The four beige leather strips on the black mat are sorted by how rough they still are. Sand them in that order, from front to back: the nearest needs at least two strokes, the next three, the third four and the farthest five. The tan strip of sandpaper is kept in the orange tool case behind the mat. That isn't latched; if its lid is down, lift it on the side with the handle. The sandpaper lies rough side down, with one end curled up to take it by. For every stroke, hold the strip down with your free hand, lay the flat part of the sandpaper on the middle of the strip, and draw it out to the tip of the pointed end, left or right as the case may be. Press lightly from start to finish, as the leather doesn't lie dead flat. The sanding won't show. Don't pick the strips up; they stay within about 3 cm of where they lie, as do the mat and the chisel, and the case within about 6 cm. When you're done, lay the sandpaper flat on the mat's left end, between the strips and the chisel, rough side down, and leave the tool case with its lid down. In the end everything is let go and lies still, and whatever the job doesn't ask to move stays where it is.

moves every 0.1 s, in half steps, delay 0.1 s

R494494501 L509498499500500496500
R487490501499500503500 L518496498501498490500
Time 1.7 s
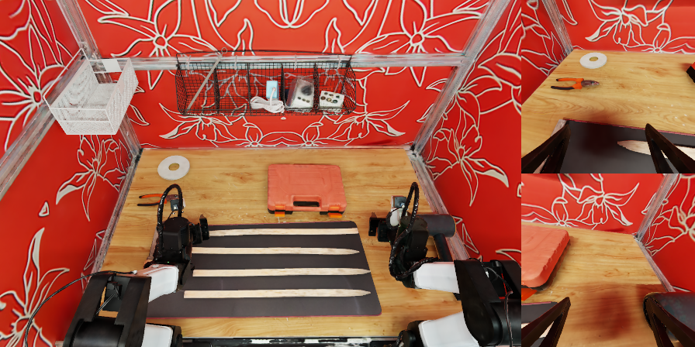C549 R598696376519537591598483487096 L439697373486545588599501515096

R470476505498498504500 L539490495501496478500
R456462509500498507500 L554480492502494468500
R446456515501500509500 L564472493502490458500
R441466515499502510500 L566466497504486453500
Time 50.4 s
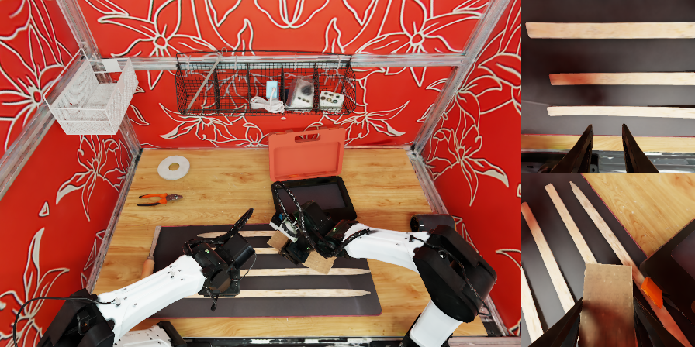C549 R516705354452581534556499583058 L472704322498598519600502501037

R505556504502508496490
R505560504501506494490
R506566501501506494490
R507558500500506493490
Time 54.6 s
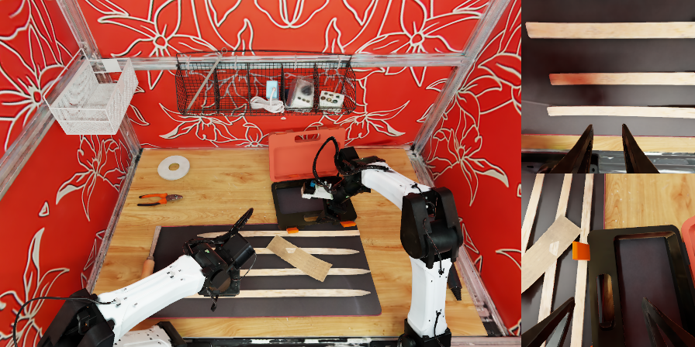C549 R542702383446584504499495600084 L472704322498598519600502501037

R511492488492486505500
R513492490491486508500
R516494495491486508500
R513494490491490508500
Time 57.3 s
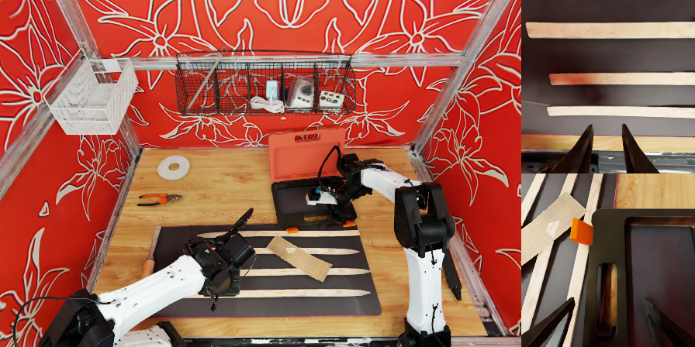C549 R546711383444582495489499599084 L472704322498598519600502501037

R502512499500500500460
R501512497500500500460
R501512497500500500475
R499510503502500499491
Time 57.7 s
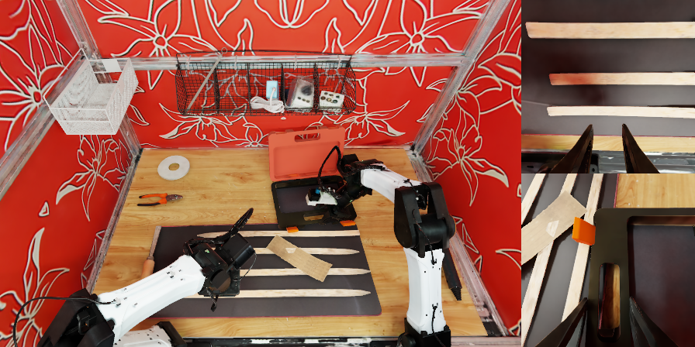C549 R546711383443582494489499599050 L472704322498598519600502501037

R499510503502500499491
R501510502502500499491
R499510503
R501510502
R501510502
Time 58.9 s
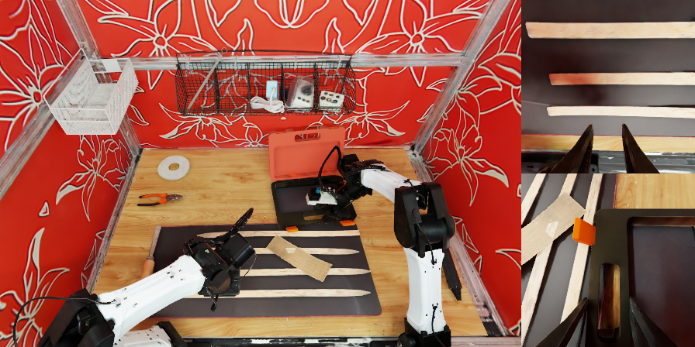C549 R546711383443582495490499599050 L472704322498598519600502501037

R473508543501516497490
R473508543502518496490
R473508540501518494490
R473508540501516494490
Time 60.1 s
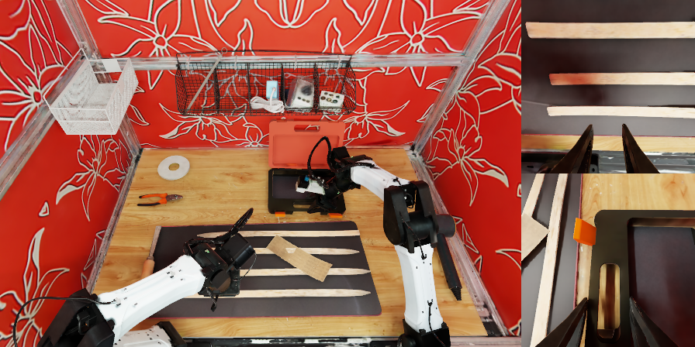C549 R538711394441581503504499600050 L472704322498598519600502501037

R495510510501506494535
R495510510501504494535
R495508508500504493523
R495498503
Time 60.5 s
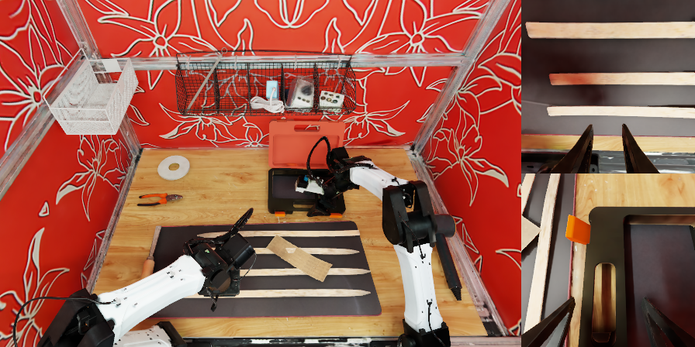C549 R538713395442582504506499600083 L472704322498598519600502501037

R495488503
R498488501
R502494496
R502494496
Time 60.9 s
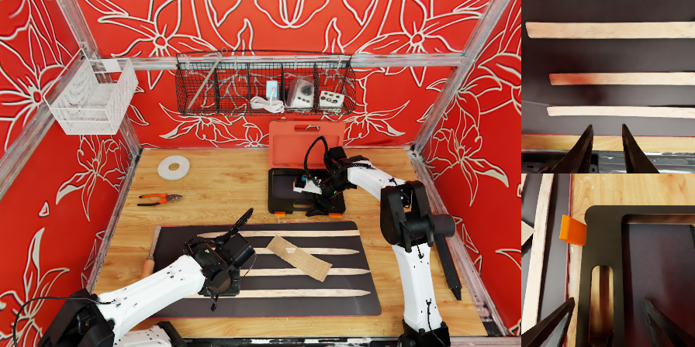C549 R537713396444583505506498600084 L472704322498598519600502501037

R501484497
R502474499
R500456500
R500438500
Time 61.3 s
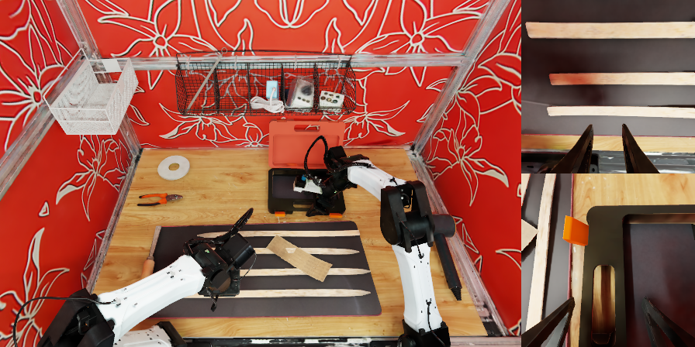C549 R537712395444583504506499600084 L472704322498598519600502501037

R500424500
R502416499
R501422494
R503430493
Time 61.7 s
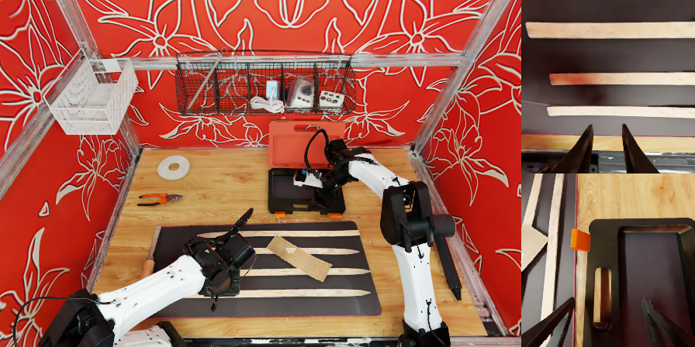C549 R537705396445583504506500600084 L472704322498598519600502501037

R503446493
R503456493
R502462496507500503500
R502462499507500503500
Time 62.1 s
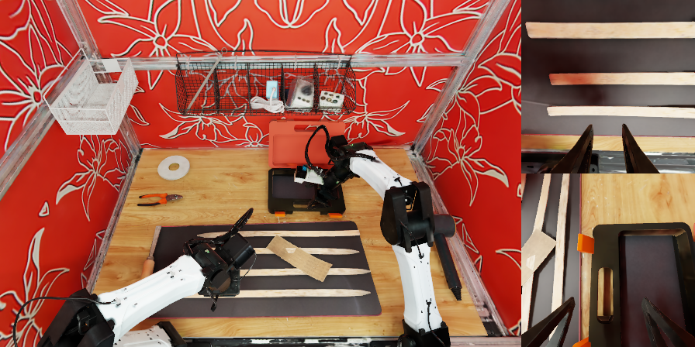C549 R537702396445583502507502600084 L472704322498598519600502501037

R500464500507500503500
R500466500507500503500
R500470500507500503500
R500478500
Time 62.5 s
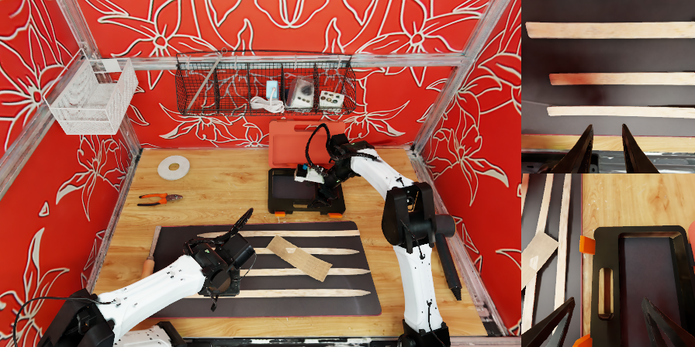C549 R537699396445583504507500600084 L472704322498598519600502501037

R502494499
R502508499
R501512497
R499510498
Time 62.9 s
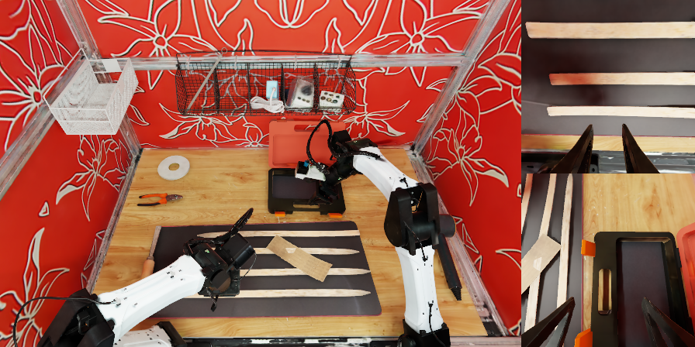C549 R537696396444583506507497600084 L472704322498598519600502501037

R499510498
R500508500
R500508500
R498508501
R498508501
R498508501
R498506501
R498506501
R498506501
R500506500
R500506500
R500504500
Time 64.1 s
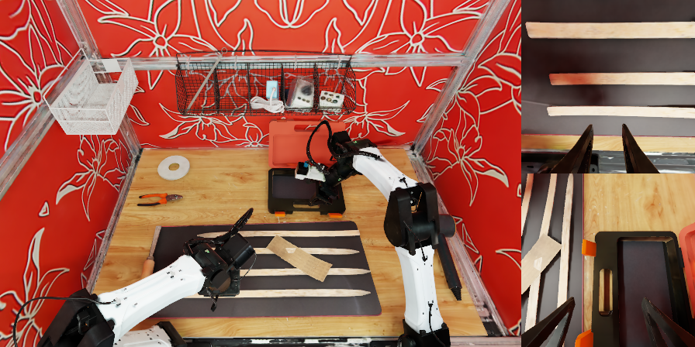C549 R537696395444583505506498600084 L472704322498598519600502501037

hold
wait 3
R501500490499502498500
R501500483498504497500
R505496462497510492500
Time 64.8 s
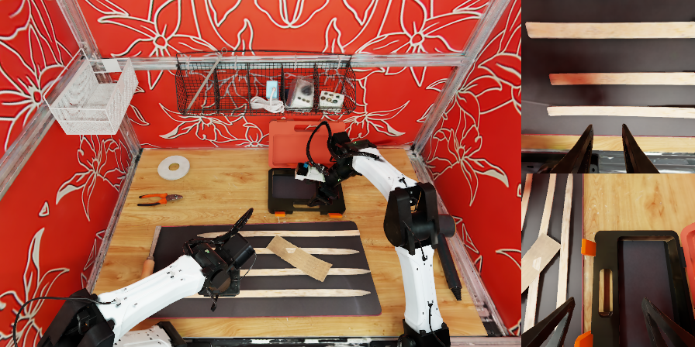C549 R537698395444583504507500600084 L472704322498598519600502501037

R504478450500516488500
R504456439505522485500
R500440443510524482500
R506442445512526481500
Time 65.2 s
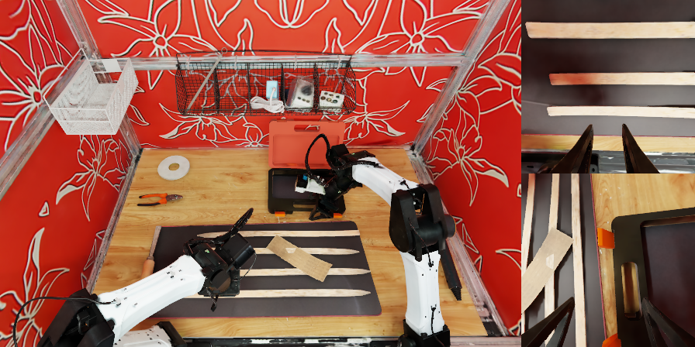C549 R538702384449586500512508599084 L472704322498598519600502501037

R508454445511528479500
R513466442507530477500
R515468441505532478500
R515466441505532478500
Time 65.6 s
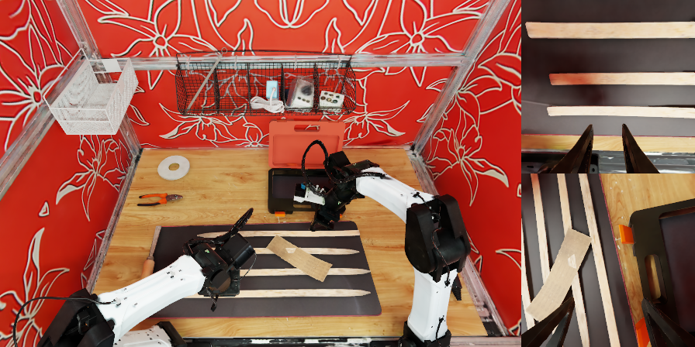C549 R538698371457590504523507597084 L472704322498598519600502501037

R517466440505532478500
R516472438505532478500
R516480438505532478500
R517490437504534476500
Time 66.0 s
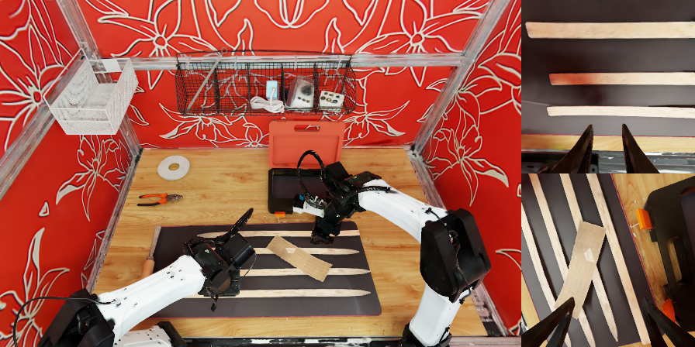C549 R539697359467594506535507594084 L472704322498598519600502501037

R519496439505534478500
R519496443505534478500
R519494451507532481500
R515490467509528485500
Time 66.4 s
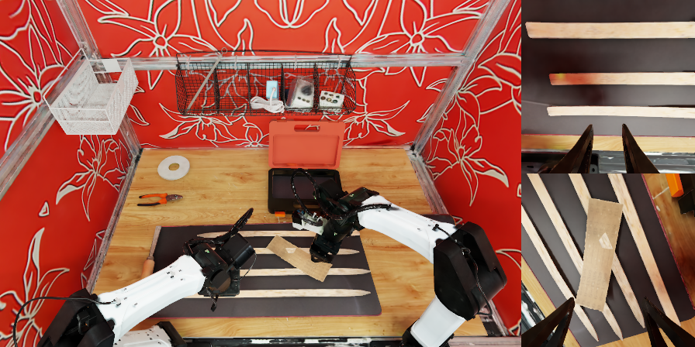C549 R540699347478597505546506588084 L472704322498598519600502501037

R516490473510524486500
R513488480509520488500
R513488483510518489500
R512486485509514492500
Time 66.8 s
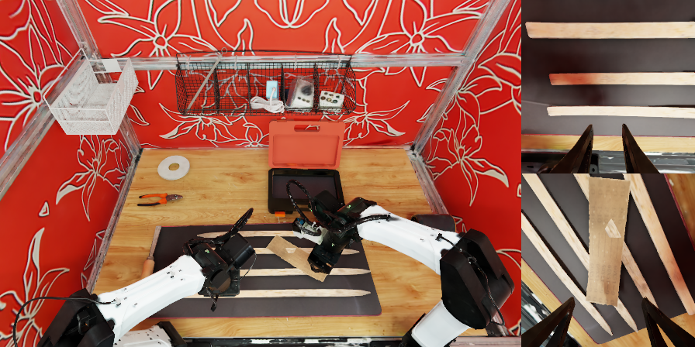C549 R540701341485599506554503584084 L472704322498598519600502501037

R513486487509512492500
R513484494510510494500
R512484493510510494500
R513484490510510494500
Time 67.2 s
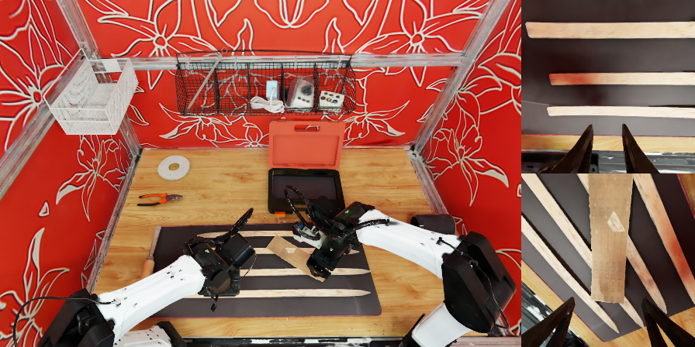C549 R541702338488599506558502582084 L472704322498598519600502501037

R511484488510510494500
R511484495508508495500
R510482501510506496500
R510482505510504496500
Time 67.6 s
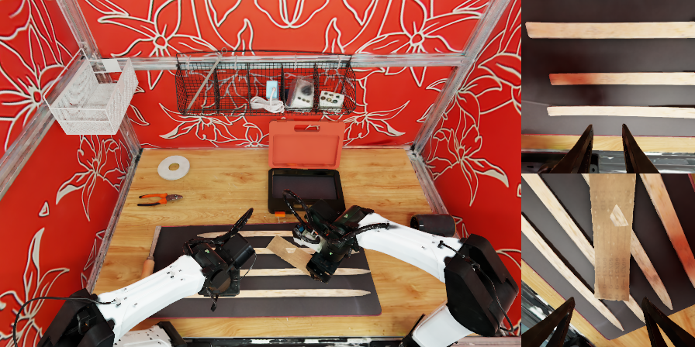C549 R541702336489599506560501580084 L472704322498598519600502501037

R510482505510504496500
R510482505510502496500
R510482505510502496500
R508484505508502497500
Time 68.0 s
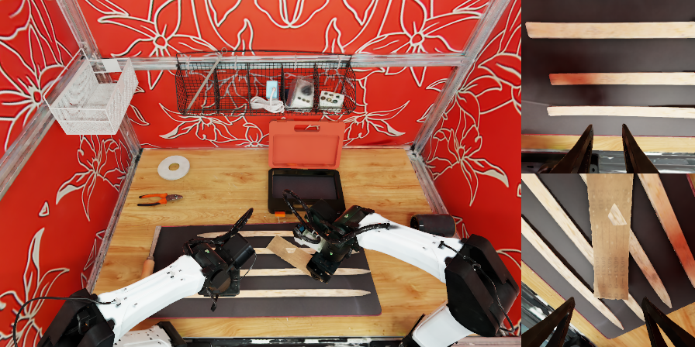C549 R541702336490599507561500579084 L472704322498598519600502501037

R506490501506502499500
R503496501
hold
hold
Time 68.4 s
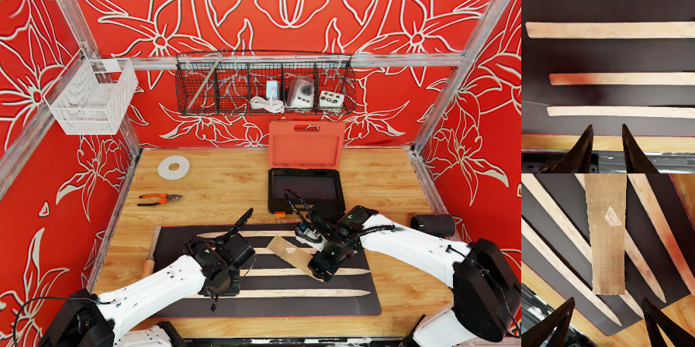C549 R542700336491599510561497579084 L472704322498598519600502501037

hold
R502510499500498500492
R502518499500498500492
R503532501500496500495
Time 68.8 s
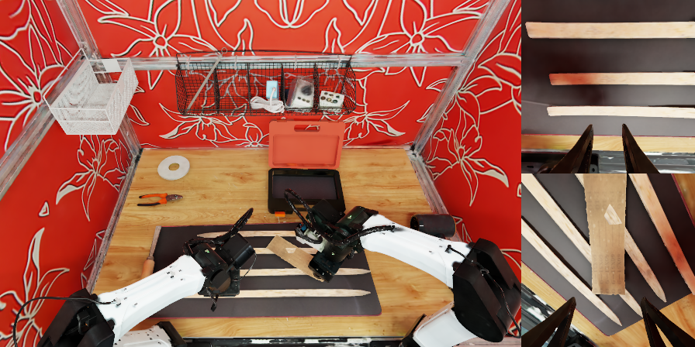C549 R543701336492599510562497579079 L472704322498598519600502501037

R499536506
R498536508502494503500
R496534512504494502494
R496530512504494502494
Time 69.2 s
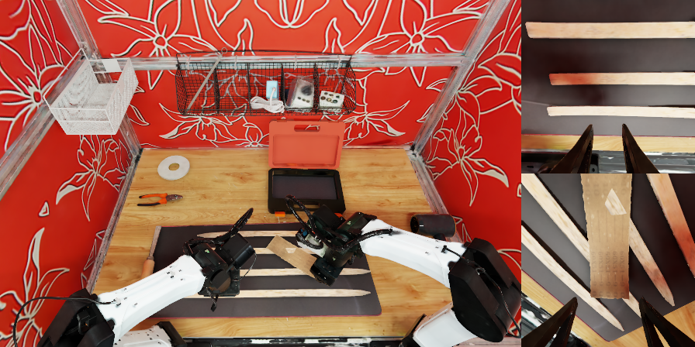C549 R544705334492599509561497579076 L472704322498598519600502501037

R494528513
R496530512
R496526509
R498526508
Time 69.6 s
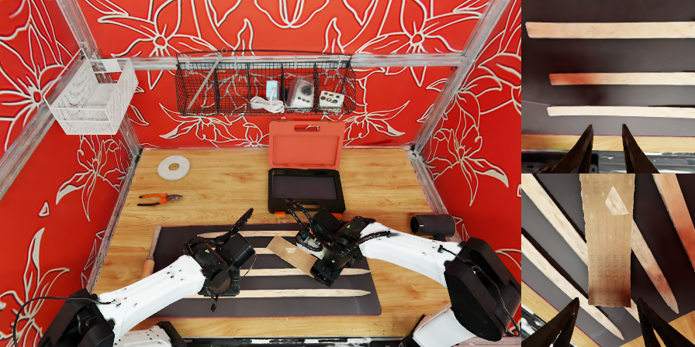C549 R543708335491599511560497580072 L472704322498598519600502501037

R498526508
R498522508
R498518508
R498514508
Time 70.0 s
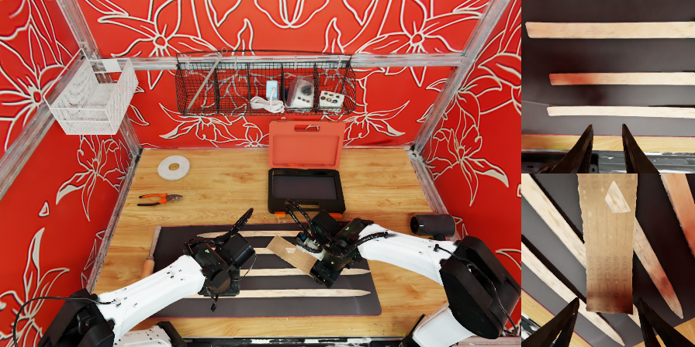C549 R543710335491599511560497580072 L472704322498598519600502501037

R499512506
R499512506
R500510504
R500506504
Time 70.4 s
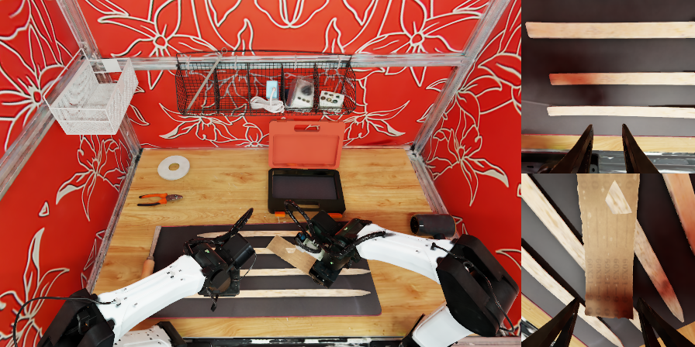C549 R543711335491599511559497580072 L472704322498598519600502501037

R502502503
hold
hold
hold
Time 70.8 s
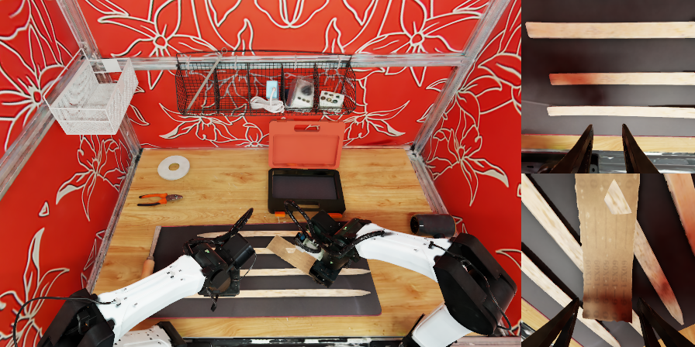C549 R543711336491599511559497581072 L472704322498598519600502501037

hold
R500500500499500498471
R500500500499500498471
R500500500500500500484
R500500500498500501485
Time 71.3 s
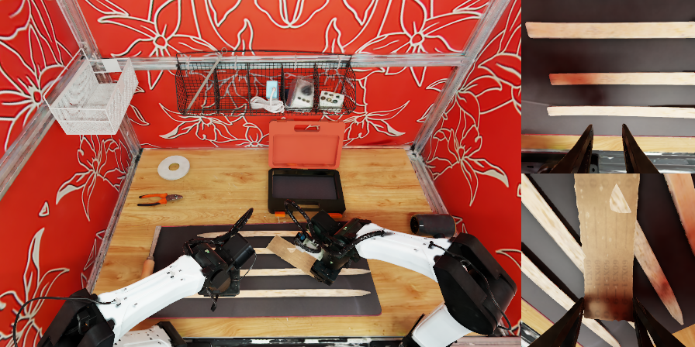C549 R543712336491599511559497581058 L472704322498598519600502501037

R500500500498500501485
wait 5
R500490500
R499482498
R499464498
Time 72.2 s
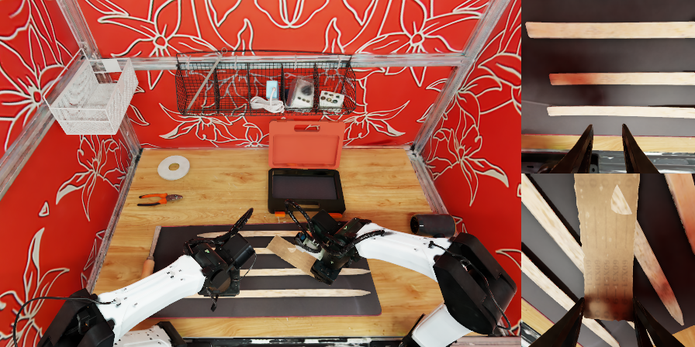C549 R543711336491599510559497581058 L472704322498598519600502501037

R494446499500498500490
R484444493503488501490
R476448484504478502490
R469464472504466502490
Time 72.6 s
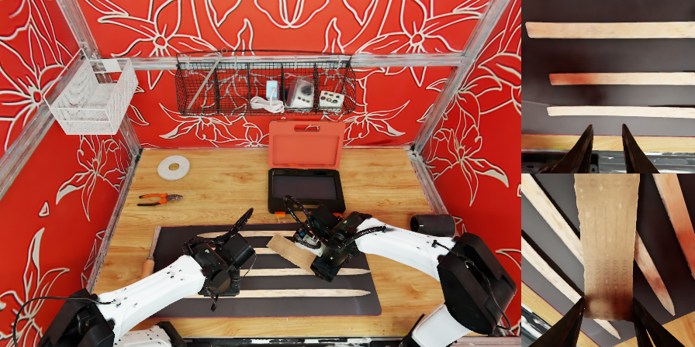C549 R543707336492599508558498582058 L472704322498598519600502501037

R459476464503456505490
R452484464504450507490
R447488465504448507490
R446492466503448508490
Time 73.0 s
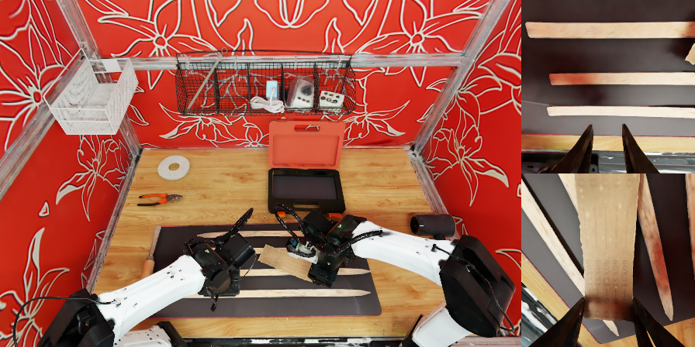C549 R539706331492599507540497591058 L472704322498598519600502501037

R446494470503452508490
R455496476501460509490
R460496480501466509490
R462492484501472509490
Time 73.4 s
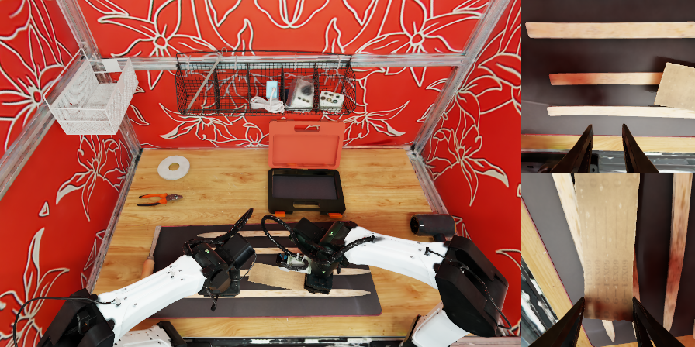C549 R534707326491599504520498598058 L472704322498598519600502501037

R461492487503474508490
R463492486503476508490
R465492486501480509490
R468494487501480509490
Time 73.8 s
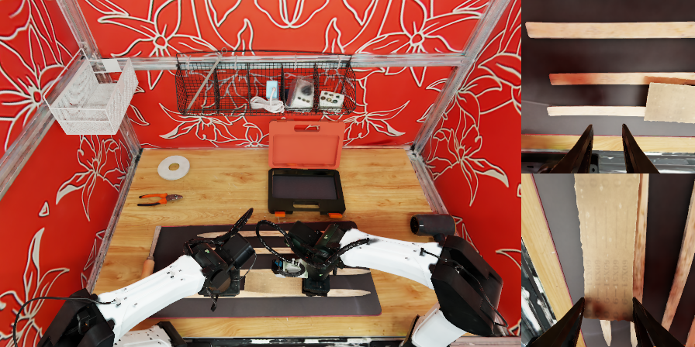C549 R531707324490599503509498600058 L472704322498598519600502501037

R467494488501480509490
R469492488500484507490
R473490491500488507490
R477490493501492509490
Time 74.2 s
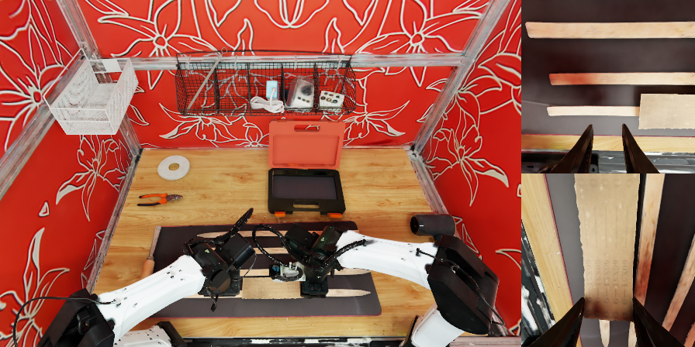C549 R529708323490599503502498600058 L472704322498598519600502501037

R481490493500494507490
R481490493500494507490
R481490493500494507490
R484490493501496506490
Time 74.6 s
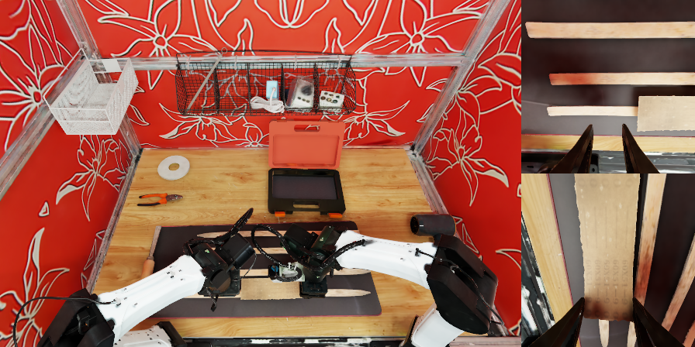C549 R529707323489599502501498600058 L472704322498598519600502501037

R487492498501498506490
R493494500
R497494502
R499494503
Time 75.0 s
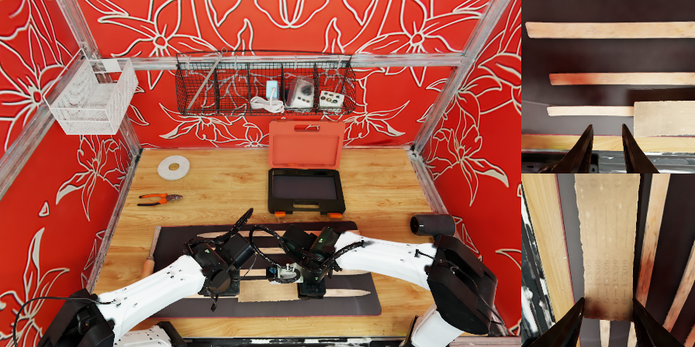C549 R527707322487599502499498600058 L472704322498598519600502501037

R499494503
R501494502
R501494502
R501496502
hold
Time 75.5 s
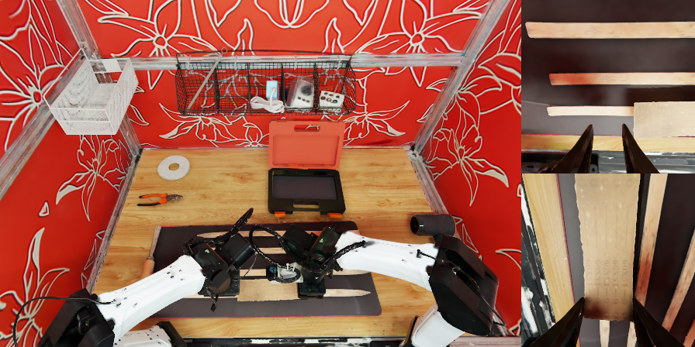C549 R527706322486599502499497600058 L472704322498598519600502501037

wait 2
L502508499
R502504499 L502516499
R503506498 L503534498
R504508500 L504548500
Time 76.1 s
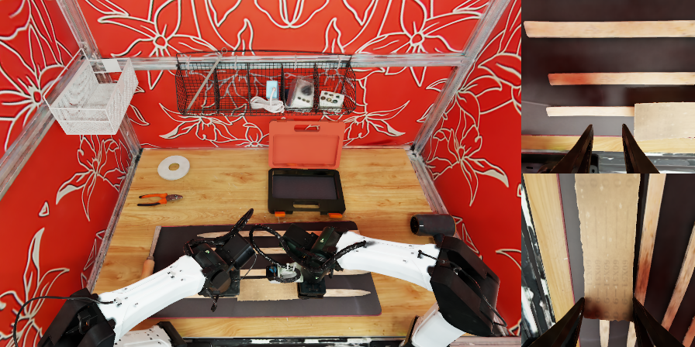C549 R527706323486599503499497600058 L472705322498598518600502501037

R506510499 L507552503
R508512497 L509548506
R508514495 L511538510506500494500
R510514494 L511534510506500494500
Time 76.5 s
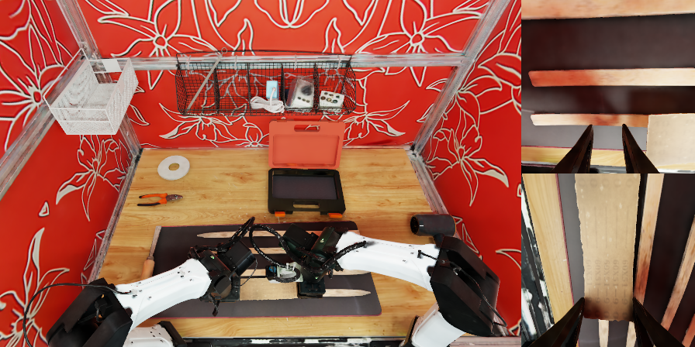C549 R526706323485599503499497600058 L471713320496599516600504500037

R510518494 L511524510504500495500
R511524495 L510520508
R514528496 L510520508
R517528497 L510520508
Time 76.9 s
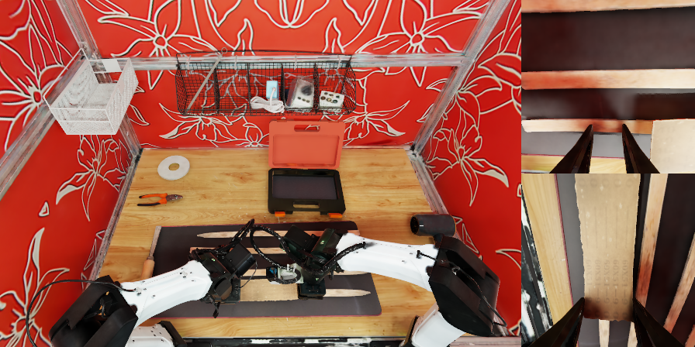C549 R527708322485599503499497600058 L471715321496599517600504500037

R522526498 L510518508
R529524498 L510518508
R539518499 L510518508
R548510498 L510518508
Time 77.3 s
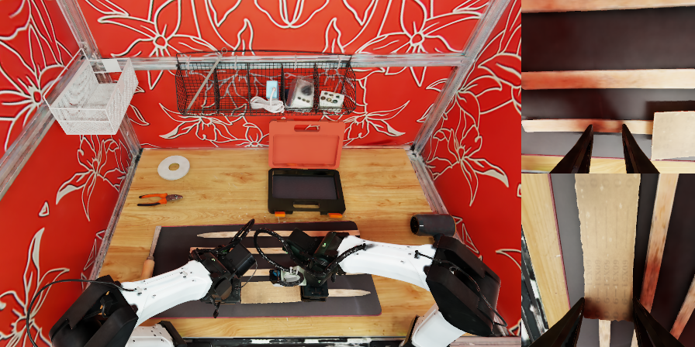C549 R530711322486599503499497600058 L471715321496599517600504500037

R557506497 L510518508
R564504493 L510518508504500495500
R569508490 L510518508
R571510489 L510518508
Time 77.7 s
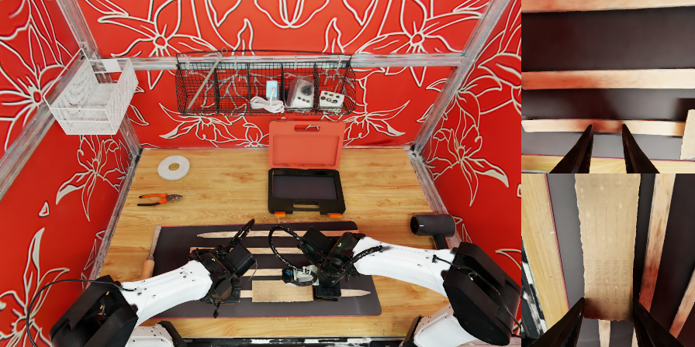C549 R538711323485599504501496600058 L471715321496599517600504500037

R571512489497498499490 L510518508
R573514488496496500490 L510518508
R573514488497496502490 L510518508
R571514489495494503490 L510518508
